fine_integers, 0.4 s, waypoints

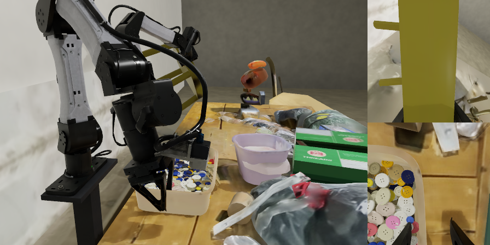R 249 -464 382, 31 -2 -95, -4 -100 1, 45. L 148 636 552, -7 92 -39, 86 26 44, 46. Camera 358 -947 668, -14 95 -27, 99 14 0
24939,-46355,38186,30881,-633,4987,4542,14789,63635,55202,-10505,-19496,-12283,4568

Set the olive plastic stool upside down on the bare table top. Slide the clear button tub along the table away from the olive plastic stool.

25234,-45783,38443,31048,-406,5183,5069,15900,61350,61591,-10877,-17651,-12752,100
